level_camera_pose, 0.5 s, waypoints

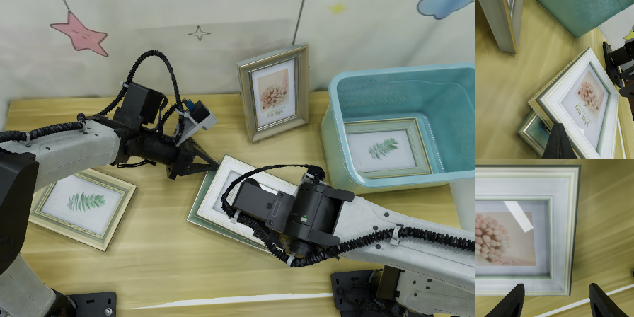R 113 635 71, 4 100 7, 91 -1 -41, 63. L -29 659 209, 87 47 -15, 22 -64 -73, 0. Camera 708, 4 95 32, 100 -4 0
R528659268504600507591499459063 L493665302587547485522436427000

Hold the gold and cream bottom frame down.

R529659268505600507591498459063 L489670301584552486527438426000
